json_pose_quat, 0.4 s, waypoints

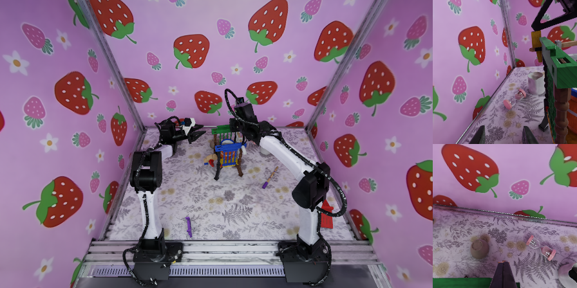R 509 -41 299, 85 14 -51, 16 -99 0, 0. L 529 133 220, 35 -94 0, -91 -34 -22, 34. Camera -124 55 882, 64 0 -77, 0 -100 -1
{"right": {"position": [0.509, -0.041, 0.299], "rotation": [0.042, -0.867, -0.070, -0.491], "gripper": 0.000}, "left": {"position": [0.529, 0.133, 0.220], "rotation": [0.337, 0.532, -0.464, 0.623], "gripper": 0.034}}

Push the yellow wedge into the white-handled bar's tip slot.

{"right": {"position": [0.508, -0.042, 0.299], "rotation": [0.040, -0.868, -0.071, -0.490]}, "left": {"rotation": [0.338, 0.532, -0.464, 0.623]}}
